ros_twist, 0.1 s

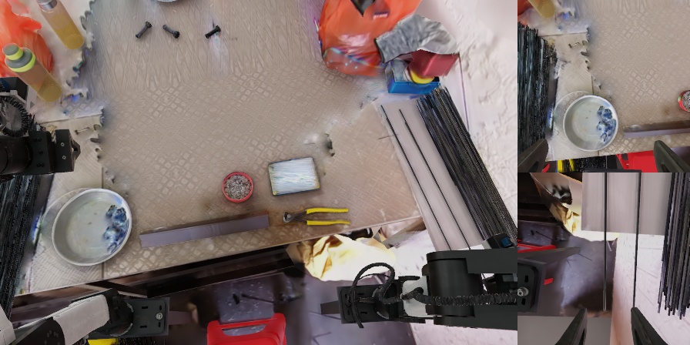R 25 -505 84, 31 2 -95, 22 -98 5, 40. L 276 347 310, 49 1 -87, 0 -100 0, 94. Camera -13 -10 851, 39 -2 -92, -6 -100 0

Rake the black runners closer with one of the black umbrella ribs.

right_twist: {linear: {x: -0.030, y: 0.003, z: -0.034}, angular: {x: 0.18, y: -0.04, z: -0.17}}
right_gripper: {position: 0.037}
left_twist: {linear: {x: 0.000, y: 0.000, z: 0.000}, angular: {x: 0.00, y: 0.00, z: 0.00}}
left_gripper: {position: 0.094}
